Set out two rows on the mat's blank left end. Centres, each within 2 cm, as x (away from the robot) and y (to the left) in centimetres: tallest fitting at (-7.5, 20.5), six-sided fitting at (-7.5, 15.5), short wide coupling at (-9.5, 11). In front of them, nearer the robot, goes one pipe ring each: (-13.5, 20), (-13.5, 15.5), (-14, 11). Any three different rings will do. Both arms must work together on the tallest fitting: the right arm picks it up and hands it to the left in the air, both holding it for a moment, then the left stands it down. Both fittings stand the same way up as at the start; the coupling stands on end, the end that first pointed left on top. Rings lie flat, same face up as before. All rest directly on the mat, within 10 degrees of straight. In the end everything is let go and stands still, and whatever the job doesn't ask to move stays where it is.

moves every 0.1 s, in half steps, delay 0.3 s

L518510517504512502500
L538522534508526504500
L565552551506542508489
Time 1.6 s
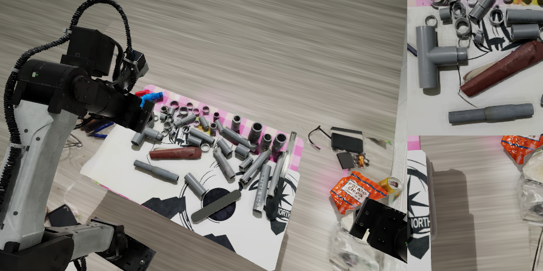C562 R579626271521587544590500457094 L457630333520589540589501454094

L591574562504556509489
L604592563500564510485
L608596559498568511490
L609598553494572512486
L609600546492574513491
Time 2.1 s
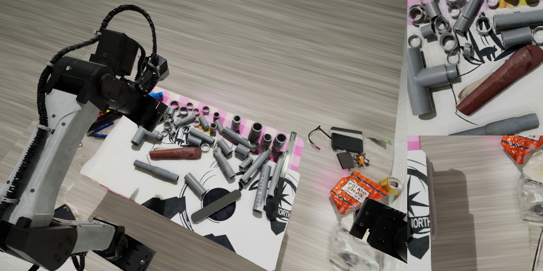C562 R579626271521587544590500457094 L466639340523591535578504438082

L607598547491576512487
L608586552494576509491
L603576548496572505487
L596574538495570506492
L580558530495556504492
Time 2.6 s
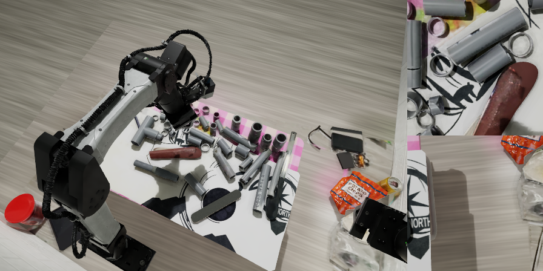C562 R579626271521587544590500457094 L485664349522597514545503411060

L566542526496542501500
L539518509494526499500
L519502496493516498500
L508496484492510499500
L505498479490506500500
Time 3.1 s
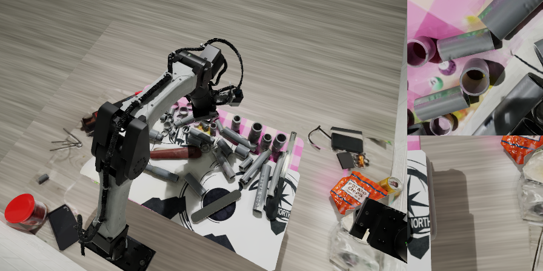C562 R579626271521587544590500457094 L501679360520598507512505401047

L505500479489506498500
L505498479489506498500
L505500484492504499500
L503504488493502500500
L501506492
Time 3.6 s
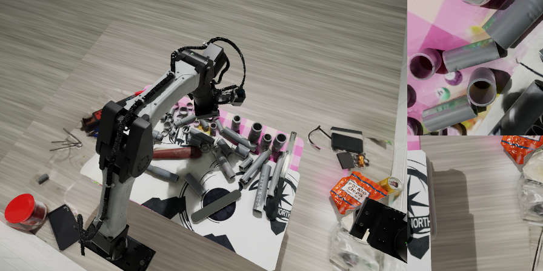C562 R579626271521587544590500457094 L503678360521598506509505400047

L501504494
hold
hold
hold
hold
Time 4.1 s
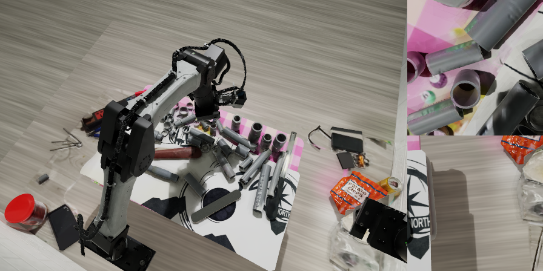C562 R579626271521587544590500457094 L503679358521598502507501400047

L514520519506500495500
L529542539512500493500
L531570539510500493500
L528592531506500495500
L514588515502500499500
L507570510
L502552503502498499500
L500544500500498500500
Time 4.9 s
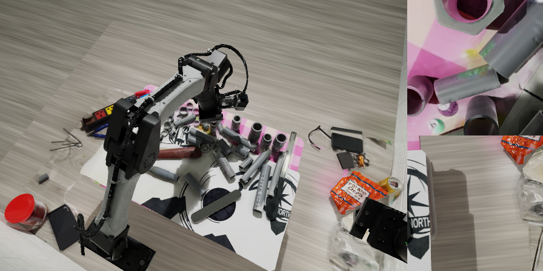C562 R579626271521587544590500457094 L506688361522597503506502400047

L500534500
L500526500
L500520500
L500518500
L500518500
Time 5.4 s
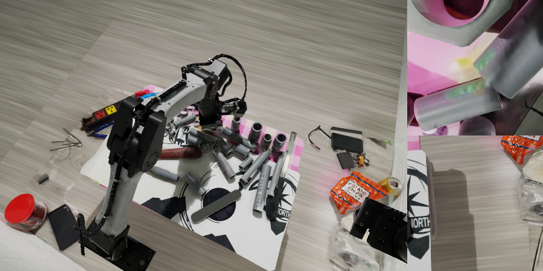C562 R579626271521587544590500457094 L506695361521598502506501400047

L498518501
L498514501
L500508503
L500504503
hold
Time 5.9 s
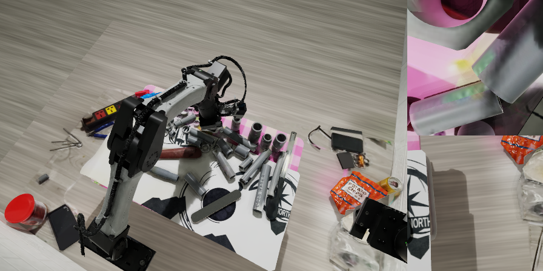C562 R579626271521587544590500457094 L506697361521598502506501400047

hold
hold
hold
hold
L499502498498500501460
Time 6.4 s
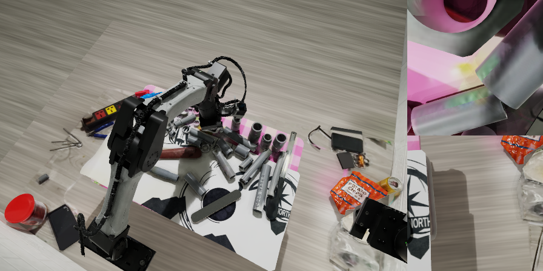C562 R579626271521587544590500457094 L506697361522598503506502400047

L499500498498500501460
L499500498498500501475
L498500501500500500480
L498500501500500500480
L500500500500500500480
L498488491498500501490
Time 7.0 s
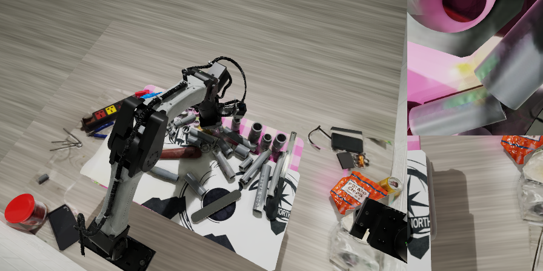C562 R579626271521587544590500457094 L506698361522598503507501400021

L494478482495500504490
L489460476492500506490
L483440468489500508490
L485398479497500502490
L486364495509498496490
L445374483516492491490
L402386465519488488490
L358412436514486492490
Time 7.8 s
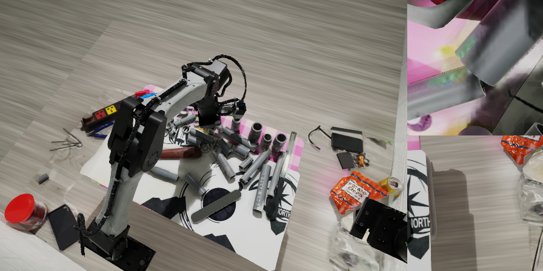C562 R579626271521587544590500457094 L505693359519598498507497400021

L341440434512484493490
L345462428511486494490
L351470424509488496490
L357470424511488494490
L357470424511488494490
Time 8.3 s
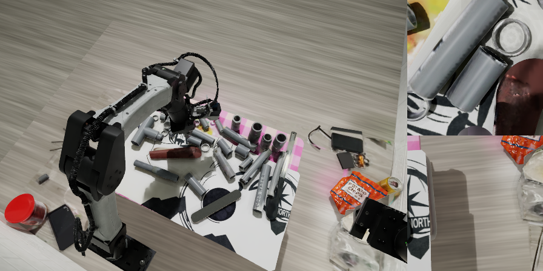C562 R579626271521587544590500457094 L482682346519598501518497402021

L360474422511494494490
L365480418506500495490
L370484422508508497490
L375488426509514498490
L391510444514516502490
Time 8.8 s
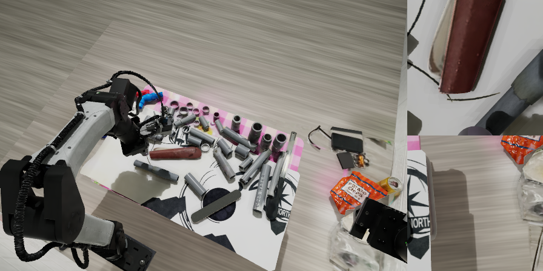C562 R579626271521587544590500457094 L450681330520598505533498406021

L405530463518516504490
L447556479515516504490
L475568496517514502490
L495558504513514500490
L501546504510510500490
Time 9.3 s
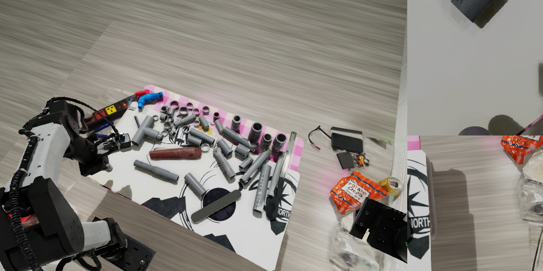C562 R579626271521587544590500457094 L425685319520598507538499407021

L502528503507506500490
L505524494503504498490
L505514494
L504506495
L505502496
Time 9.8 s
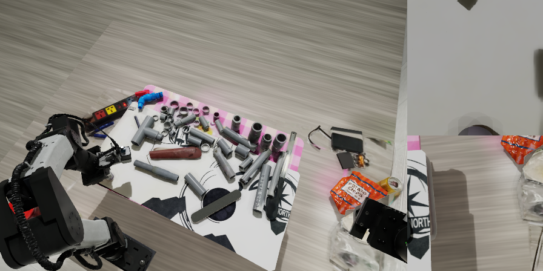C562 R579626271521587544590500457094 L424697317520598508534501406021

L505502496
L504502495
L505502496
L505502496
L505502496
L500502497500502500522
L500502500500500500522
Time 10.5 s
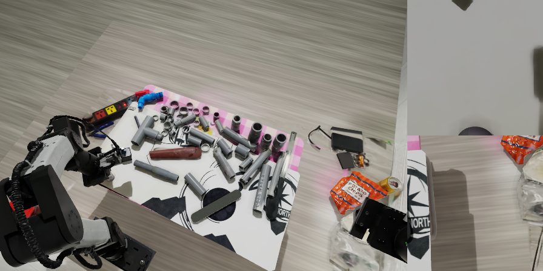C562 R579626271521587544590500457094 L424697317520598508533500406021

L500502500500500500519
hold
L506480485496500498500
L511466472489500496500
L515440466486500495500
L513414470488500494500
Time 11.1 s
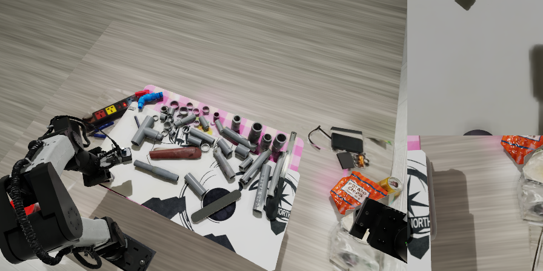C562 R579626271521587544590500457094 L424698317521598507533500406042

L520384513503494500500
L529370546511488502500
L570402585517480500500
L604442610519474496500
L630478608513468490500
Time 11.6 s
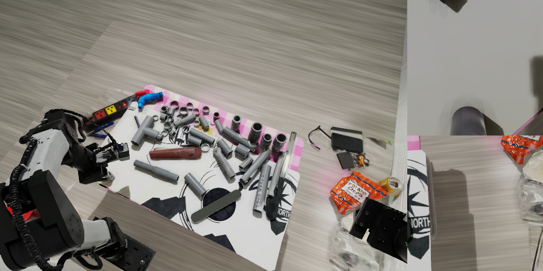C562 R579626271521587544590500457094 L425688317522598505534497406042

L630490615512462489500
L626490623512456489500
L626486626513456490500
L623486625511456492500
L621488622511456494500
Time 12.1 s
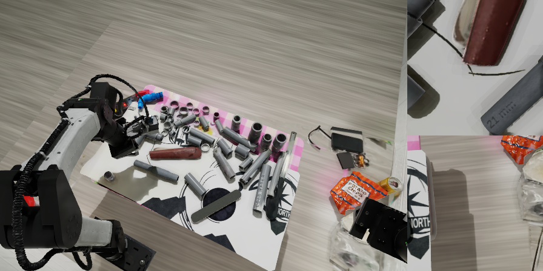C562 R579626271521587544590500457094 L447682334523597511540501408042

L619490621511456494500
L619490621510458497500
L616488616511460494500
L612488614511462494500
L589484593512472496500
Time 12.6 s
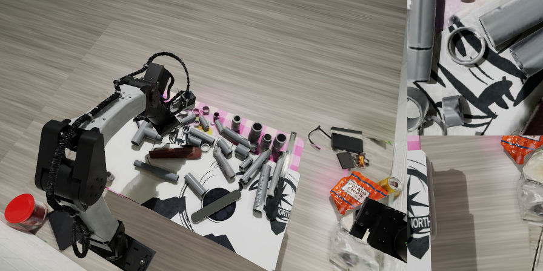C562 R579626271521587544590500457094 L474685354524596514556498417042

L571482579512480496500
L537482547510486500500
L513480528508490501500
L499482516507492502500
L498482514507494502500
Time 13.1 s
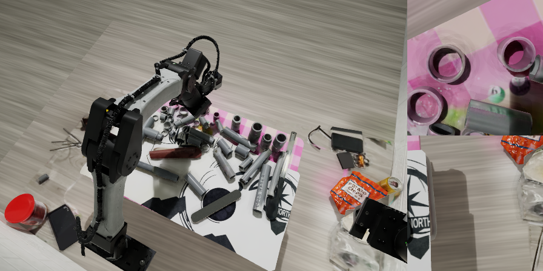C562 R579626271521587544590500457094 L495687371526594521566498425042

L498482514508494504500
L498482514508496504500
L500482513507496502500
L503484510
L502490506
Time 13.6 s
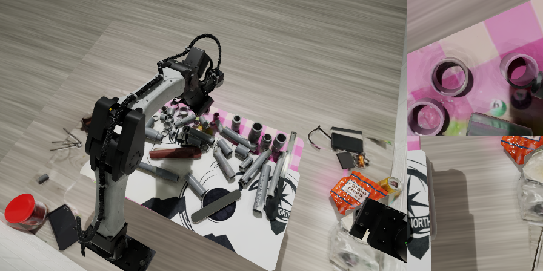C562 R579626271521587544590500457094 L496687373525594522569499427042

L501496502
hold
hold
hold
L510516520502502499500
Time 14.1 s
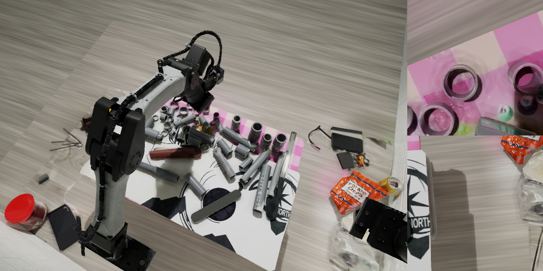C562 R579626271521587544590500457094 L496685374525594525570501428042

L521534542503502498500
L528560554506502498500
L525584554
L517578537
L513560528506500498500
L506540515505500496500
L502542503502502499500
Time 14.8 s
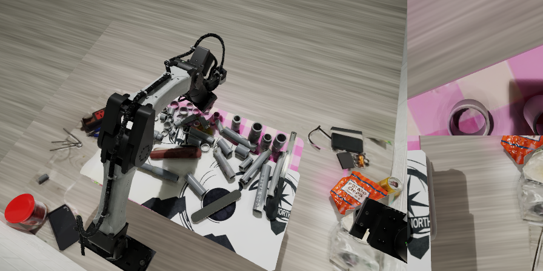C562 R579626271521587544590500457094 L499694380524594524570501428042

L498544497
L497542492
L499536496
L498530497
L498530497
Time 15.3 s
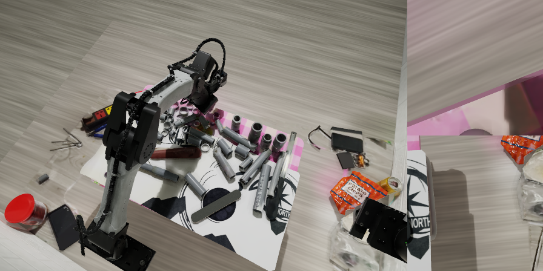C562 R579626271521587544590500457094 L500698382524594526570502428042

L498530497
L498526497
L499518498
L500506500
hold
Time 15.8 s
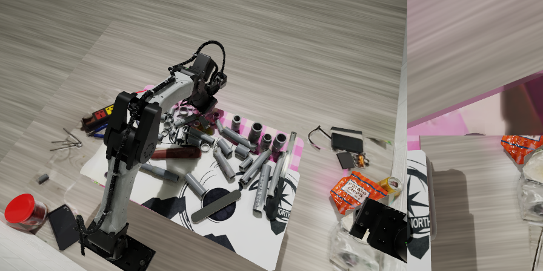C562 R579626271521587544590500457094 L500701382524594525570501428042

hold
hold
hold
hold
hold
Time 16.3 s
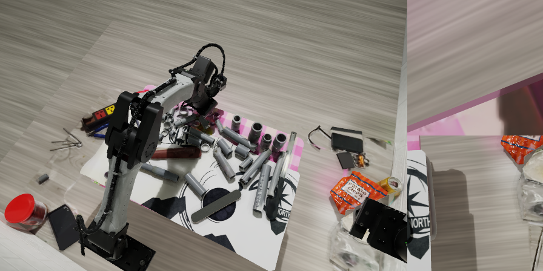C562 R579626271521587544590500457094 L500703382524594525569501428042

hold
hold
L502496499
L502496499
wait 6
L500496500500498500460
L500498500500498500460
L500498500500498500476
L500498500500498500476
L498498501500498500476
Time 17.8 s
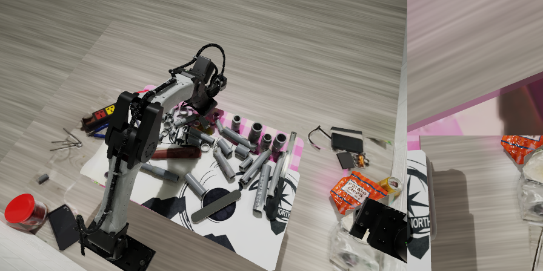C562 R579626271521587544590500457094 L500703381524594525569501428025

L500484503503500498490
L501472504506500498490
L500452500
L499434496
L488392491506506495490
L483352490512512493490
L447364465513522490490
L410392440513530490490
L370442412506532495490
L357476404502536499490
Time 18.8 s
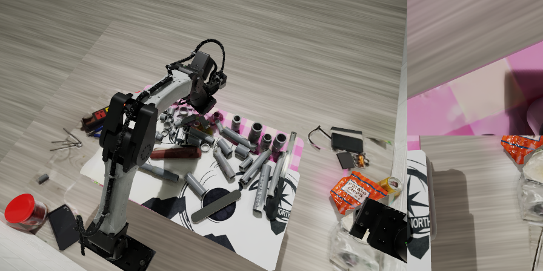C562 R579626271521587544590500457094 L499693378525594524567501426025

L365492401502538499490
L370490395502542499490
L371486389500544500490
L370484385500544500490
L371490384500544500490
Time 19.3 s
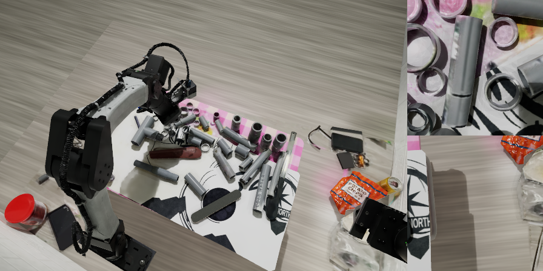C562 R579626271521587544590500457094 L471685360530594518555498417025

L372494381498544501490
L381496387500538500490
L389496391499532498490
L392498398504526499490
L392498408507522500490
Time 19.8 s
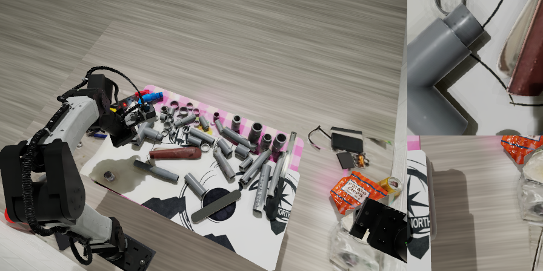C562 R579626271521587544590500457094 L442684341531594512541499409025

L405522429510518503490
L419546448512514503490
L461570467508514501490
L482584486506512501490
L499576496502510499490
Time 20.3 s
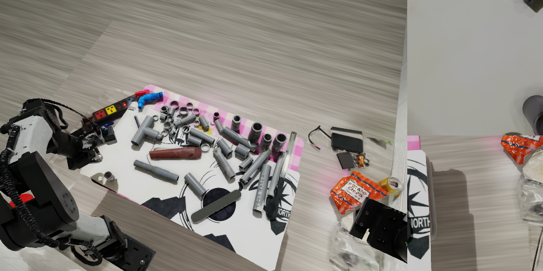C562 R579626271521587544590500457094 L416686325529595515537503407025

L502560496500506497490
L507542492499506496490
L512536486495504494490
L514526485494504492490
L512518486495502494490
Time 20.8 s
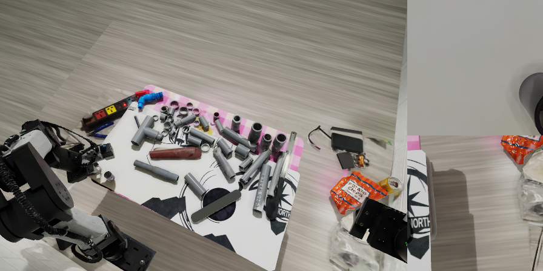C562 R579626271521587544590500457094 L413699321530594515534504406025

L510510490496502495490
L510508490496502495490
L512508489496502495490
L510508487496502495490
L510508490496502495490
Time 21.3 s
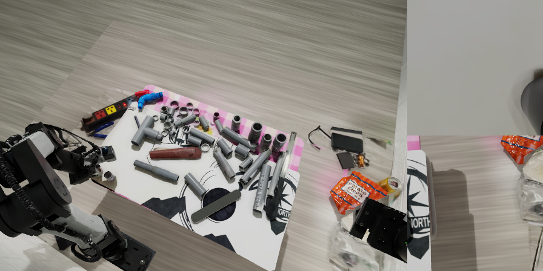C562 R579626271521587544590500457094 L413702321530594514533503406025

L508504494
L506502495
L505502496
L500502497499500498522
L497502500500500500522
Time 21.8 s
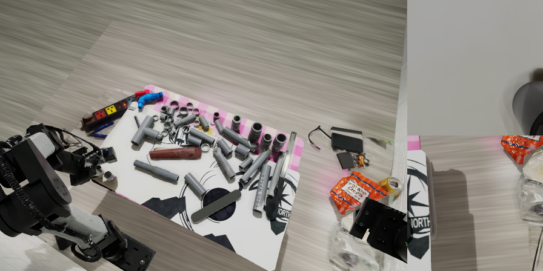C562 R579626271521587544590500457094 L414703320531594513532502405025

L497502500500500500519
hold
L506482488494498499500
L513466478489498496500
L517436472487498492500
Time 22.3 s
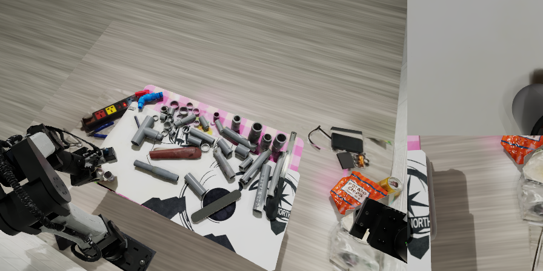C562 R579626271521587544590500457094 L414703320532594513532502405046

L515408476488498494500
L520380510502490503500
L534368532511480512500
L586396548517468510500
L627430560519460506500
L654460553514450499505
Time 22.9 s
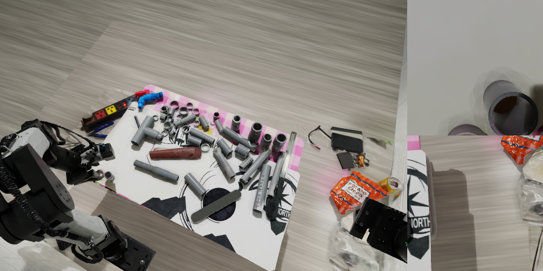C562 R579626271521587544590500457094 L416693319534594510533498406046

L653478548512438499505
L650478551512430496505
L649472556515424496500
L649472556514422495500
L649470556514422495500
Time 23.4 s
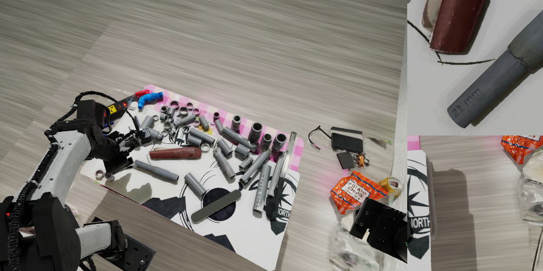C562 R579626271521587544590500457094 L447684325530594517542503409051

L649470564514420495500
L655464572520422493505
L659460574523424491506
L660458571523426491500
L659458566520432490500
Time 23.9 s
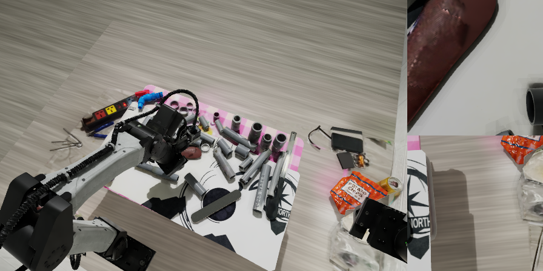C562 R579626271521587544590500457094 L480686325521596519565501424053

L655460557517436490500
L627462547516448488500
L605464541515460486500
L558466534516472491500
L528466531515478494500
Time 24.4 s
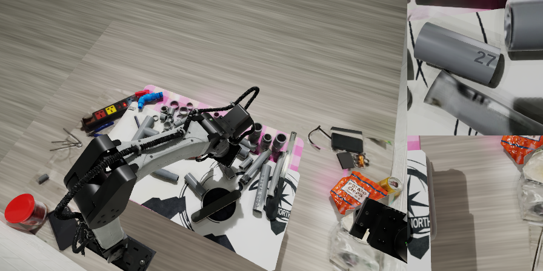C562 R579626271521587544590500457094 L514685332516595527584501446058

L509468528515484496500
L507468530515486496500
L509468528516490495500
L510470530516490495500
L509474526515492496500
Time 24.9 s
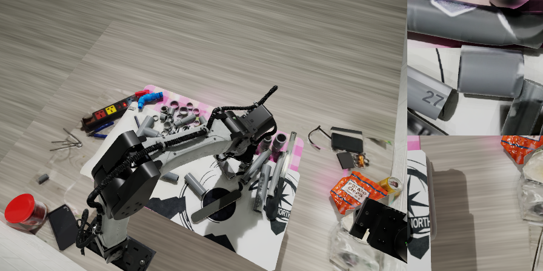C562 R579626271521587544590500457094 L523684333515595528589500455058

L510478520512494496500
L507486512508498497500
L505494504
L506498501
L506498501
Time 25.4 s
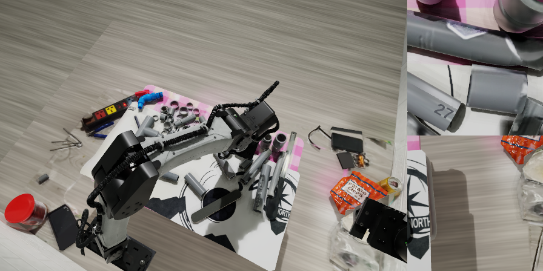C562 R579626271521587544590500457094 L524681336514593534591502459058

L504498499
hold
hold
hold
hold
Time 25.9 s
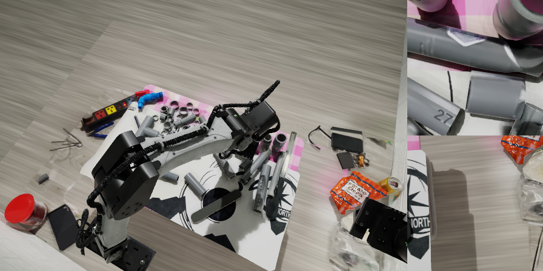C562 R579626271521587544590500457094 L524681337514592536591501460058

L524514512502514496500
L550530527504528492500
L555554534502530493500
L549576533500526497500
L531570522499518498500
L516554515499510498500
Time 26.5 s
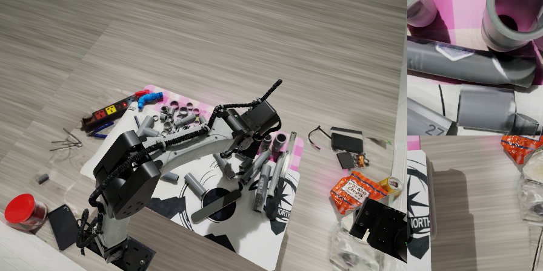C562 R579626271521587544590500457094 L528682338518591537589501454058

L500546507497506500500
L487554500492504503500
L484552495492504506500
L486544498491502504500
L490532500492502503500
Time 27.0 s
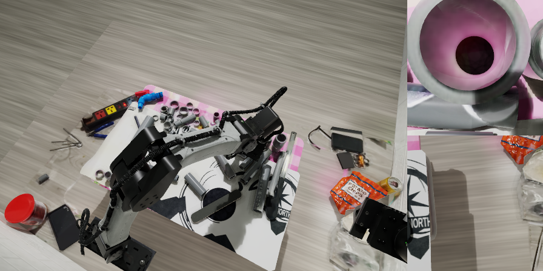C562 R579626271521587544590500457094 L533691341522590537585501447058

L490526500492502503500
L490526500492502503500
L490526500492502503500
L490524500494502502500
L493516498
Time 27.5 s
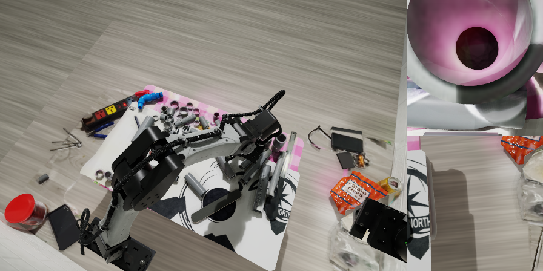C562 R579626271521587544590500457094 L532694340521591536584502446058

L498508497
hold
hold
hold
hold
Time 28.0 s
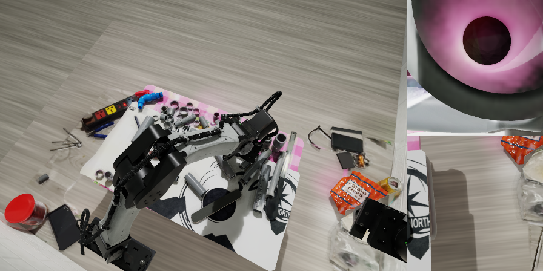C562 R579626271521587544590500457094 L531697340520592533584501446058

L499500498500500500489
L499502498498500501489
L499500498498500501489
L499498498500498500495
L499498498500498500491
